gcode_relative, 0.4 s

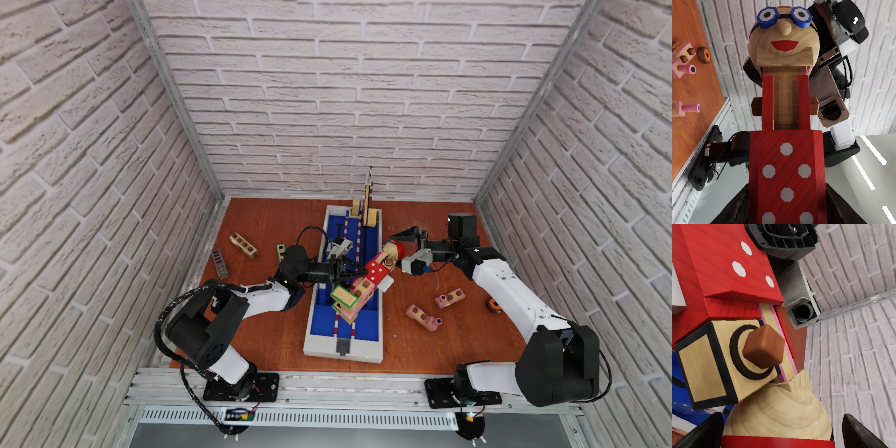R 307 -112 253, 21 93 -31, 54 16 83, 75. L 229 -22 244, -9 -99 6, -3 6 100, 46. Camera -118 50 890, 63 1 -78, 2 -100 1

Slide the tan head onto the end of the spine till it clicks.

T1 G91 G1 X-6.0 Y-26.5 Z8.7 A-0.2 B0.2 C0.2 S75.9
T2 G91 G1 X0.3 Y-0.1 Z-0.6 A0.1 B0.2 C0.1 S0.1
